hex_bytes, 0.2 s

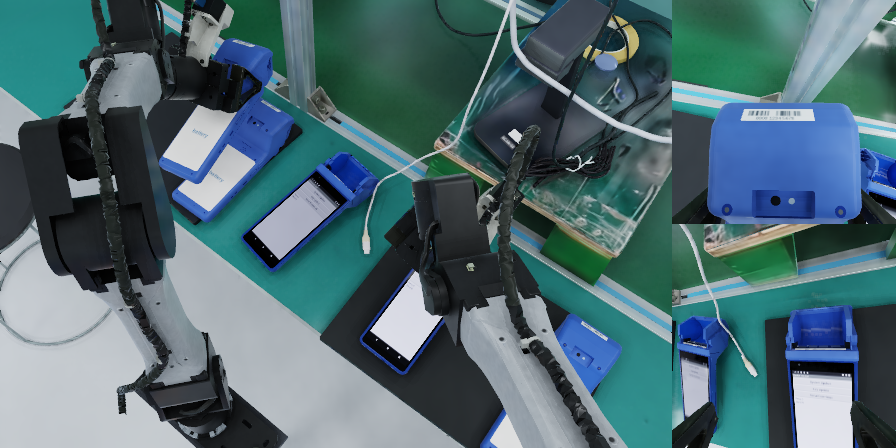R 134 669 324, 9 82 56, 73 33 -60, 93. L -152 655 601, 51 64 57, 83 -19 -52, 81. Camera 811, 0 88 48, 100 0 0

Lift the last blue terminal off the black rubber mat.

77479A8F77578047580007E660D8E78D877396D4CB
